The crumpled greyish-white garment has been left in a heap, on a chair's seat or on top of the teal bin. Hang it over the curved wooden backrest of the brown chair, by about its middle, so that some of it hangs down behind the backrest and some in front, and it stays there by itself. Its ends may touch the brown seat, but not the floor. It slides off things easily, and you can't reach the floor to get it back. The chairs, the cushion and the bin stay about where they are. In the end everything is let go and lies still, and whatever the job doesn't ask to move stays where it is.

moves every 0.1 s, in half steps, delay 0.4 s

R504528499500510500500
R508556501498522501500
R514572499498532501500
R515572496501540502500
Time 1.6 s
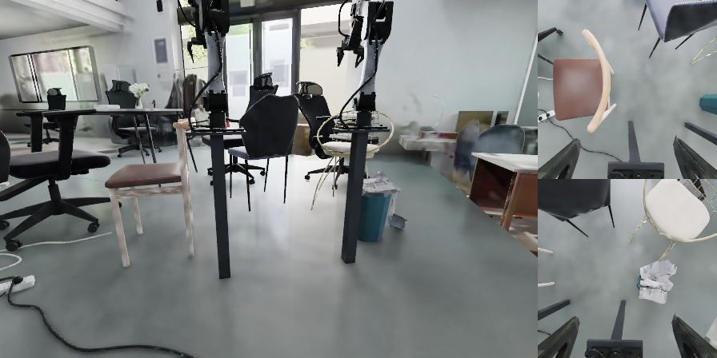C515 R605448600490588547598501520092 L430450567490588546598500520092

R514564495503538500500
R515564493502542499500
R518568497502544499500
R518562497502540499500
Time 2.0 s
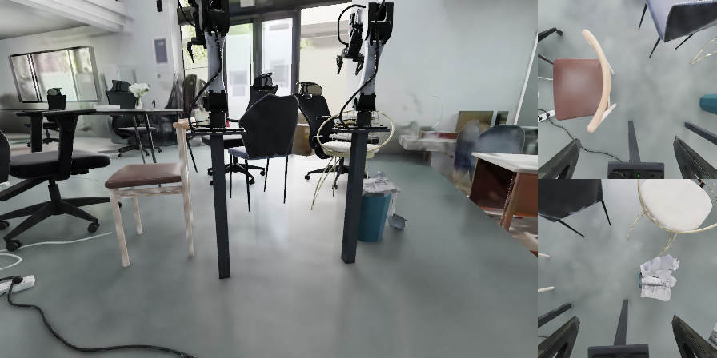C515 R606458600493589545599502513092 L430450567490588546598500520092

R519562498503542500495
R518564501504544499495
R516556498503540500500
R518558497502542499500
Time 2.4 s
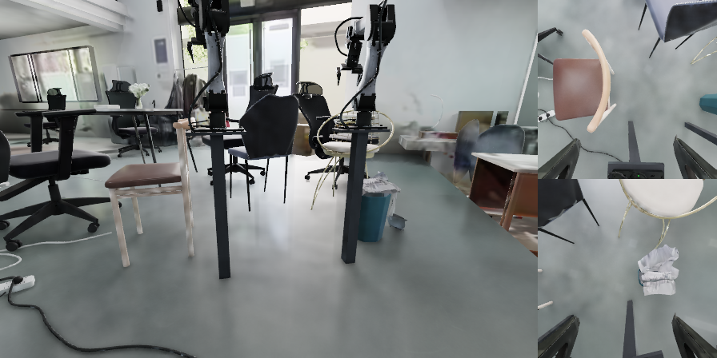C515 R607473600502590544600502492092 L430450567490588546598500520092

R518562501504546499500
R516558501503540498500
R517566499502544499500
R520570503502546499500
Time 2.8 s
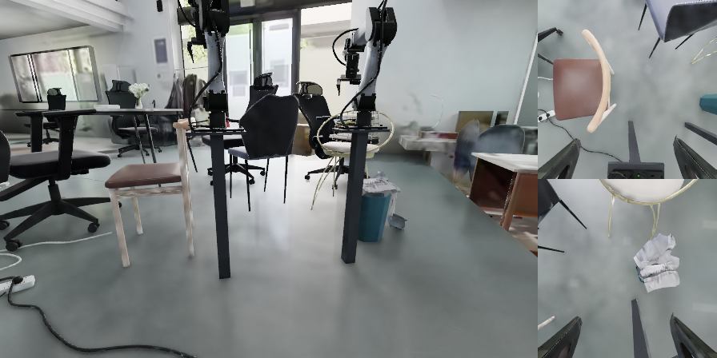C515 R609485599510590542596502473087 L430450567490588546598500520092

R517562499499540498500
R517564499500542497500
R518566504503544498500
R517560499500540497500
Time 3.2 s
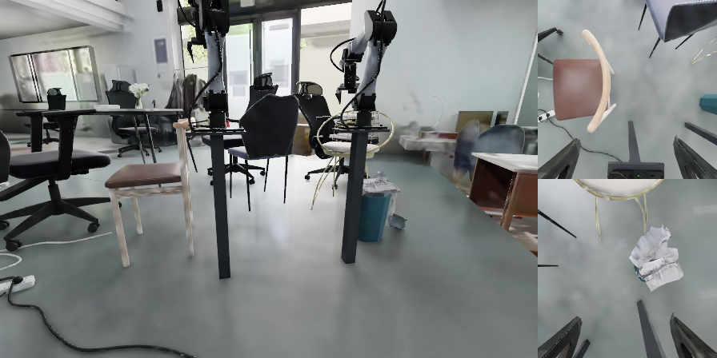C515 R611496600518590540589502454087 L430450567490588546598500520092

R518564497500542497500
R517566502503544498500
R516560501502538496500
R516564498502540496495
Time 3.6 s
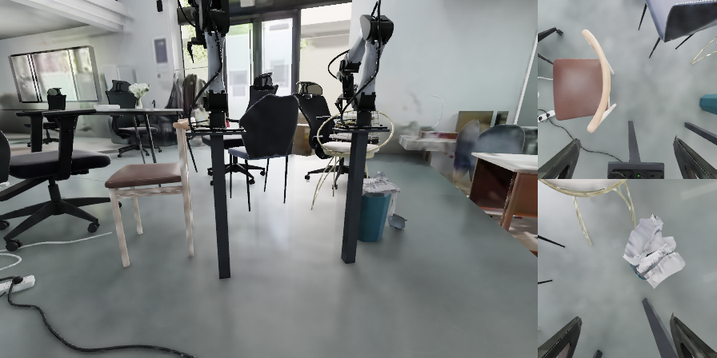C515 R613508600525591533578501437087 L430450567490588546598500520092

R517568502505542496495
R516562498502538496500
R516566495499540496500
R518568501502542496500
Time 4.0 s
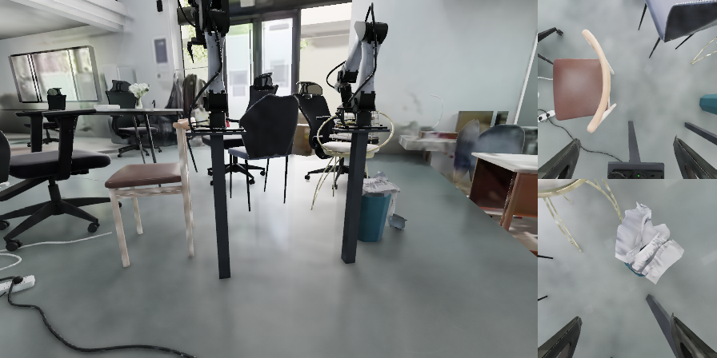C515 R615520599531591526564500424086 L430450567490588546598500520092

R517562502502538496500
R518562504505540496500
R518564511506542495500
R518560514506540495500
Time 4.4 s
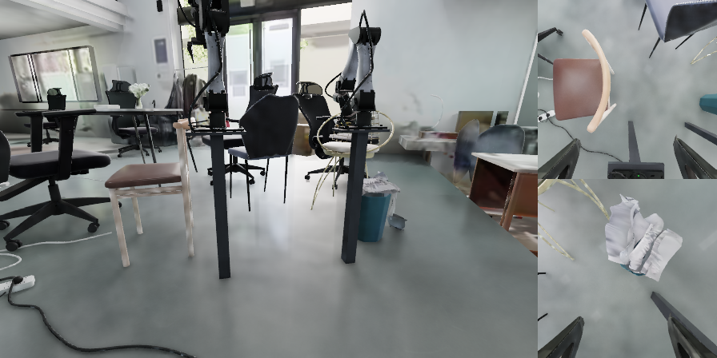C515 R617532599535592518549498413083 L430450567490588546598500520092

R519556521509540496500
R521548527511538494500
R521546524509534496500
R520538523508530494500
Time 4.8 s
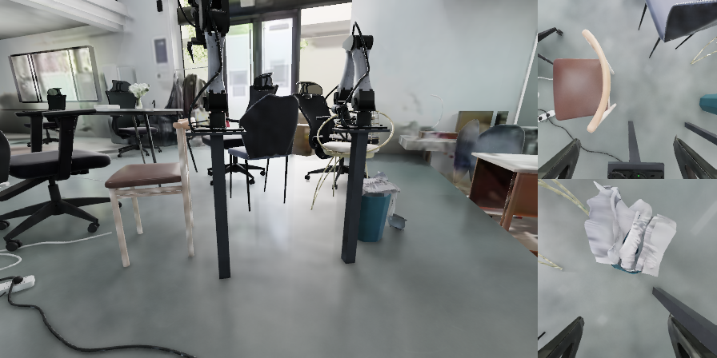C515 R618544597537592509535495406083 L430450567490588546598500520092

R517524522511522494500
R515520523511518494495
R516516521508516494495
R516516521505516494500
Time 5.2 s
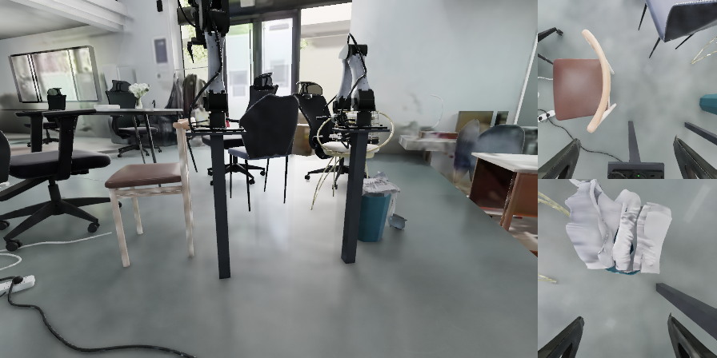C515 R619555596539592501517494402083 L430450567490588546598500520092

R515514523506514495500
R516514521508512494500
R516514518505512494500
R513514517505512494500
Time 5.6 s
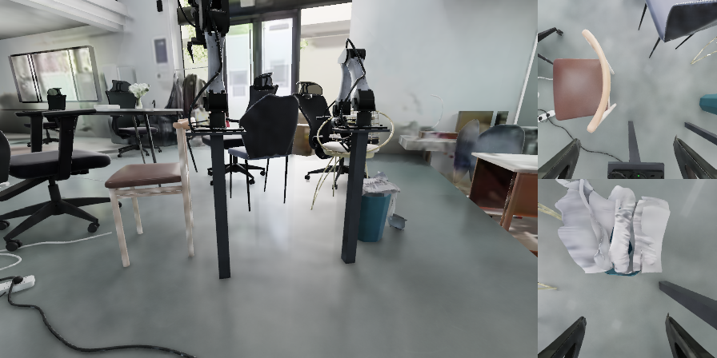C515 R620560596539592499509495401078 L430450567490588546598500520092

R513508520506510495500
R513502517505506494500
R513498517505504494500
R512498519505504494500
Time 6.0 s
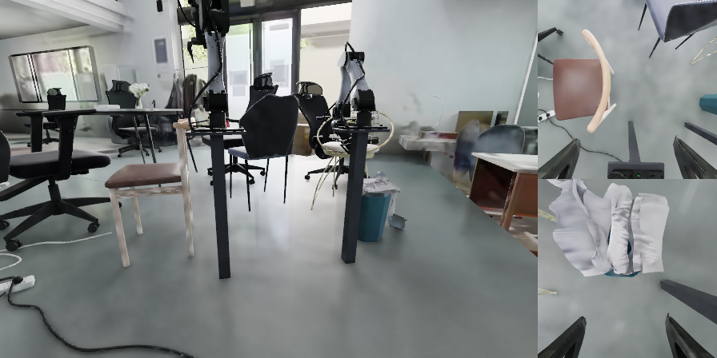C515 R620563597539592497504495400078 L430450567490588546598500520092

R512498519505504494500
R512498519505504494500
R513498513504502495500
R509498506
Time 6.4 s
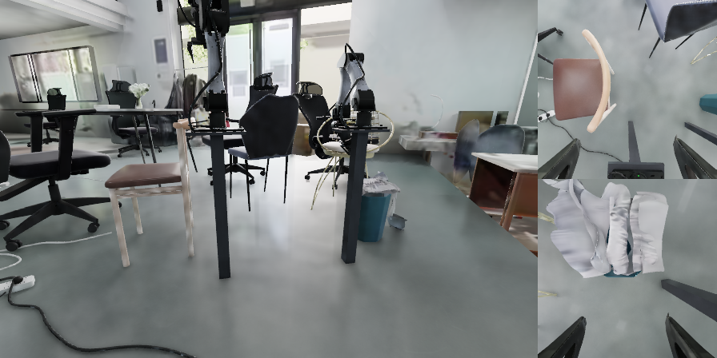C515 R620564597539592496502495400078 L430450567490588546598500520092

R505498504
hold
hold
hold
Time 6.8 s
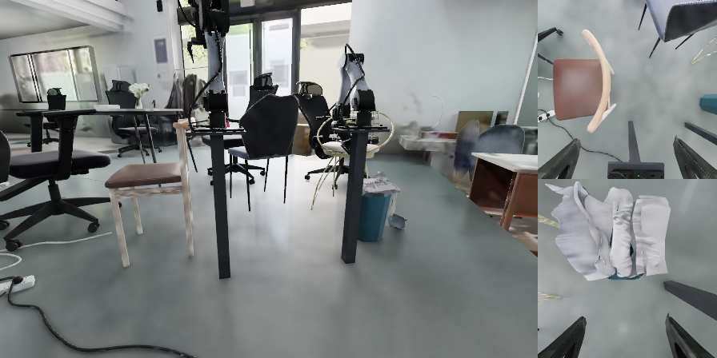C515 R621563598541591497501497400078 L430450567490588546598500520092

hold
hold
R518510501500500510500
R538520504501500517500
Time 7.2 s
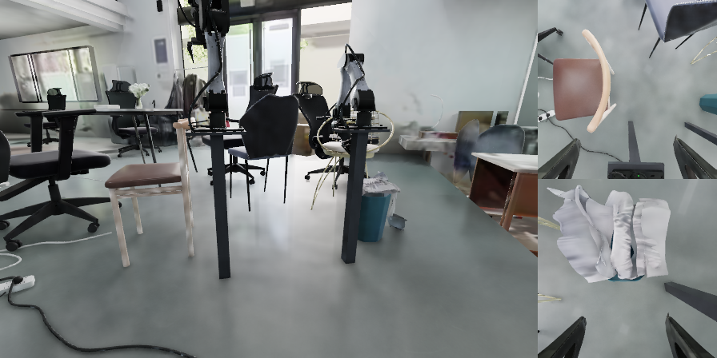C515 R622563599542591497500497400078 L430450567490588546598500520092

R557534499496498528492
R558542493492492536492
R542538498495488536500
R538536506498484540495
R538538511499484541495
R536534510500486540500
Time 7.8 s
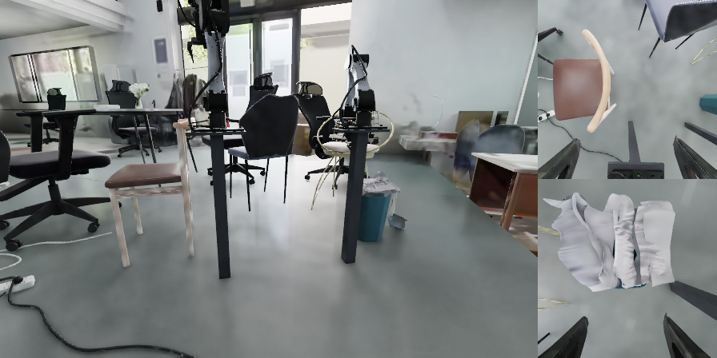C515 R631566600536593498495500400072 L430450567490588546598500520092

R536534508500486540494
R536536508502484542494
R533534510505486539500
R536534510505486539495
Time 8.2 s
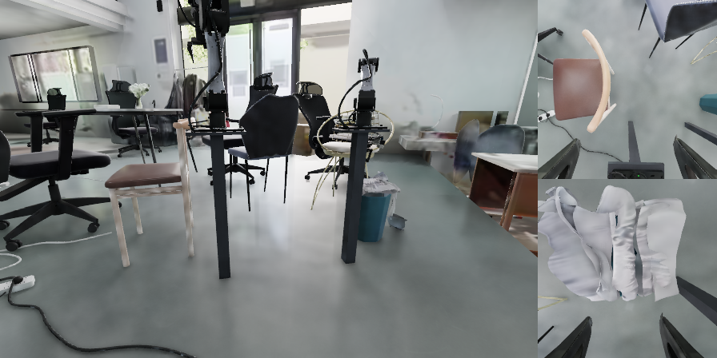C515 R643572601520598497494498400066 L430450567490588546598500520092

R533534513506486541495
R532532516508488537500
R514536515509490528500
R495536514509490521500
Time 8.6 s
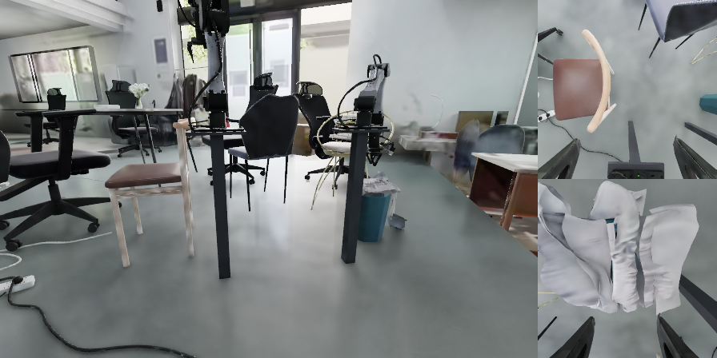C515 R654578601503600496495496400059 L430450567490588546598500520092

R482536509506490518500
R481528505503492518500
R482522503503496513500
R484516505504496509500
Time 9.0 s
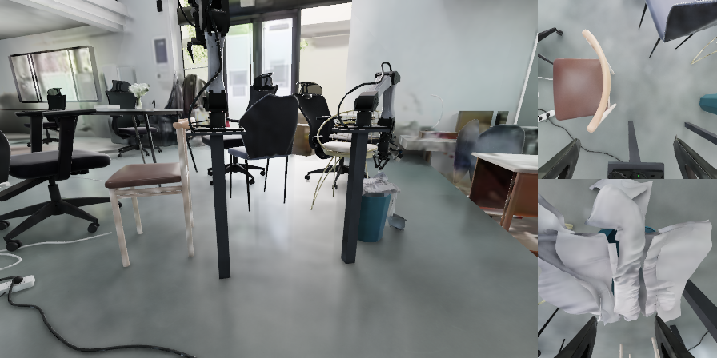C515 R662584602491600497497497400056 L430450567490588546598500520092

R481516505504498509500
R481518505504498509500
R482518506504498509500
R483516508505498506500
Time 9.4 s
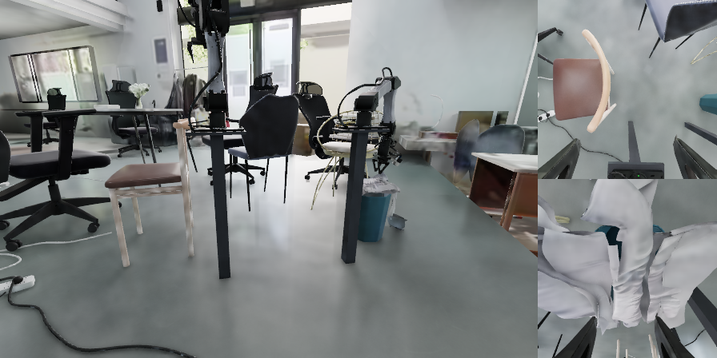C515 R661589602487599497500497400056 L430450567490588546598500520092

R484510509505498506500
R486504508505498506500
R486502508505498506500
R484502509505498506500
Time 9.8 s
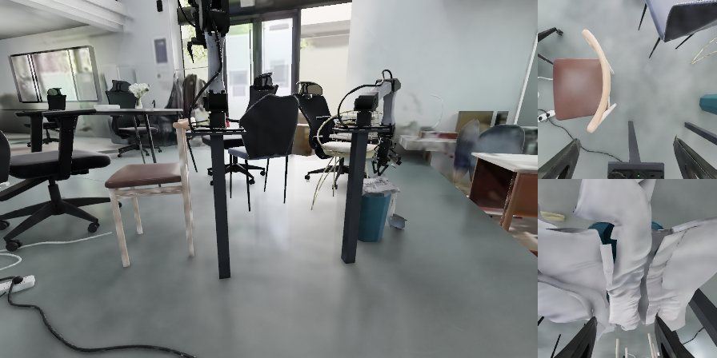C515 R660592601485599496500496400056 L430450567490588546598500520092

R486502508505498506500
R486500508503498508500
R486500508503498508500
R489500506504498505500
R492500503
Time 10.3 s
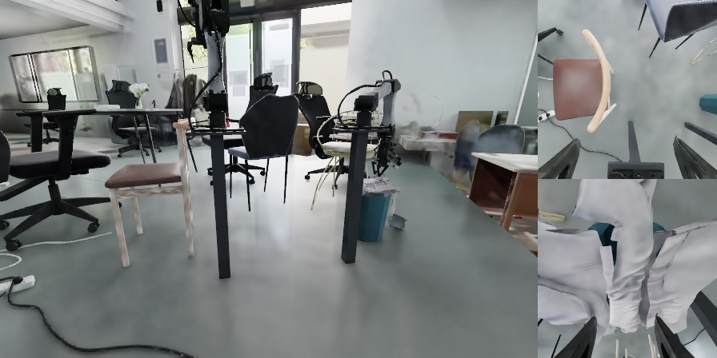C515 R660593601485599496500496400056 L430450567490588546598500520092

R493500498
R495500496
R496500495
R496500495
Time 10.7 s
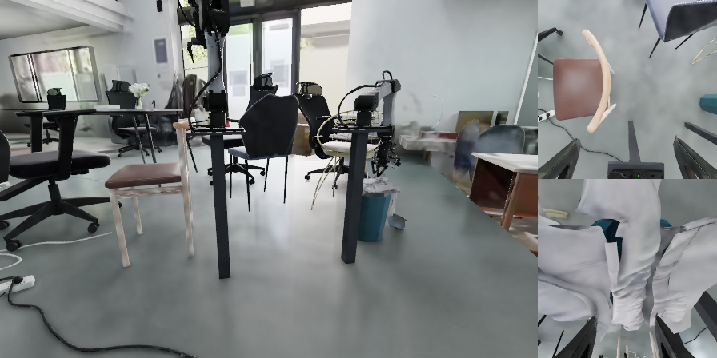C515 R660593603483599498500498400056 L430450567490588546598500520092

R496500495
R498500494
R498500494
R496500495
R498500497
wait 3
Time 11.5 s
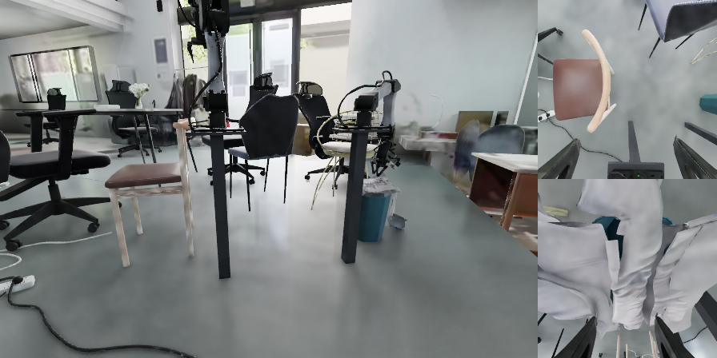C515 R659593602482598499500499400056 L430450567490588546598500520092

R500506500504500499500
R499512498509500498500
R494514499512500499500
R490516497514500502500
R492516496514500502500
R495516496514500502500
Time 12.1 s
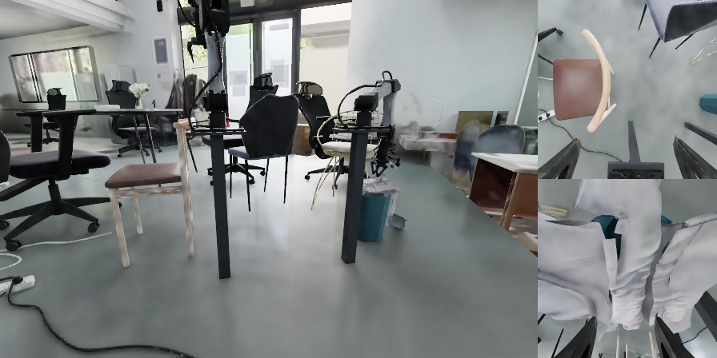C515 R659594602483599500500500400056 L430450567490588546598500520092

R495518494511500502500
R494520492508500504500
R494522492505500504500
R495522494507502502500
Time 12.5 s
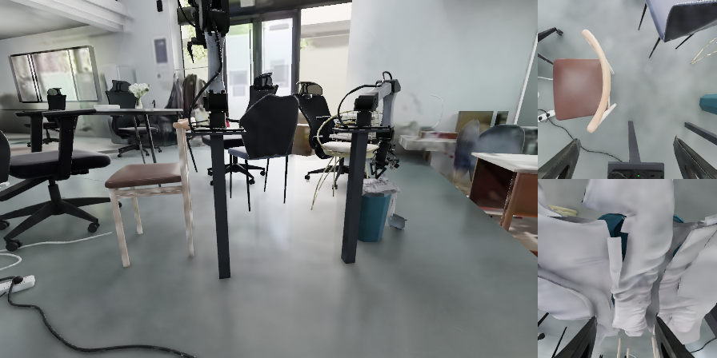C515 R658596603485599507501507400056 L430450567490588546598500520092

R496522495507502502500
R495520494505502504500
R495518494
R495518494
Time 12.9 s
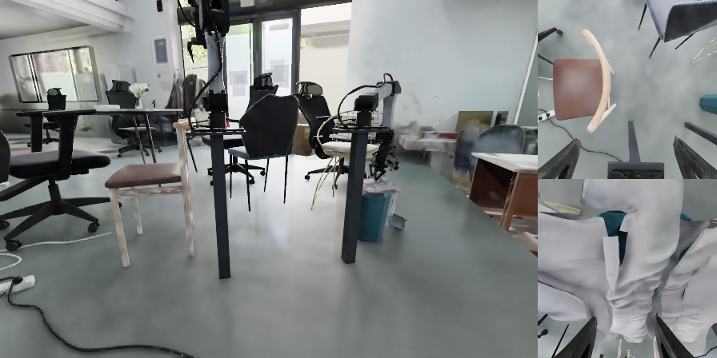C515 R657598602485598512502512401056 L430450567490588546598500520092

R497520492
R498522494
R500524497
R501524502
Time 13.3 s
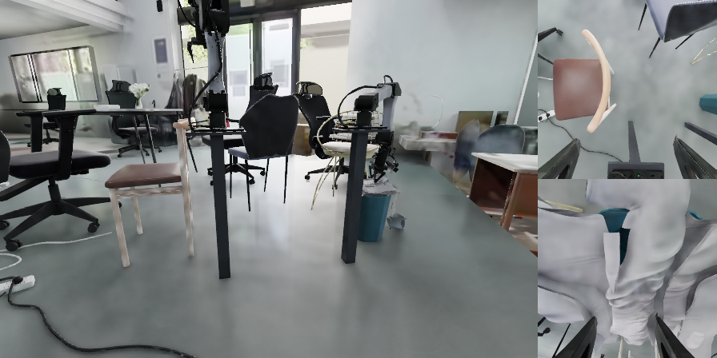C515 R656601602485598514502515401056 L430450567490588546598500520092

R502526503
R502522499
R500522497
R500526497
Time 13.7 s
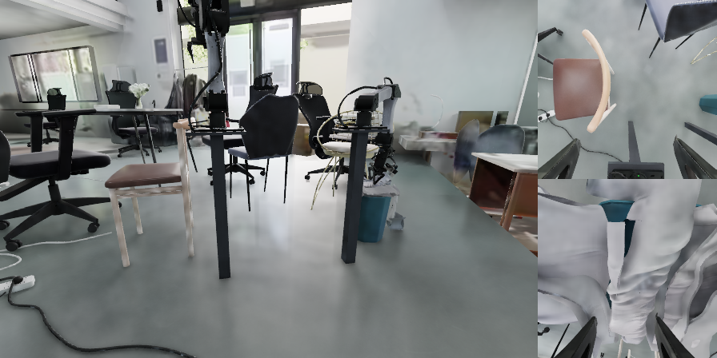C515 R655603601484598514502515401056 L430450567490588546598500520092

R499530496
R498530494
R500500500500500500500
R500500500
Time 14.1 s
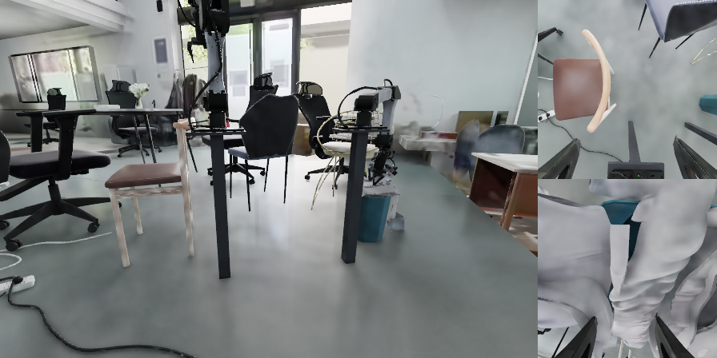C515 R655605602483597516501516401055 L430450567490588546598500520092

hold
hold
R502500499499500498460
R502500499499500498460
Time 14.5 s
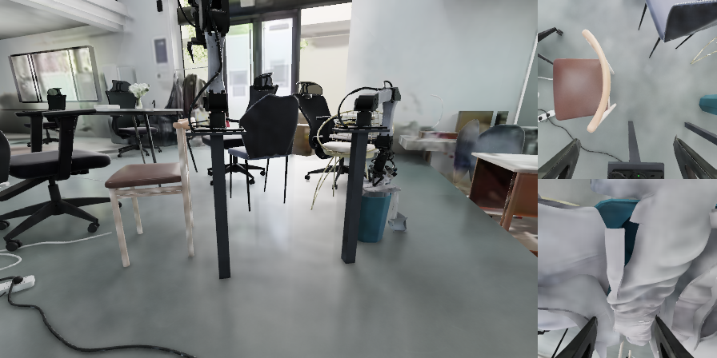C515 R655606602483597516501516401055 L430450567490588546598500520092

R502500499499500498467
R504500495496500498484
R504500495498500497486
R505500496499500498486
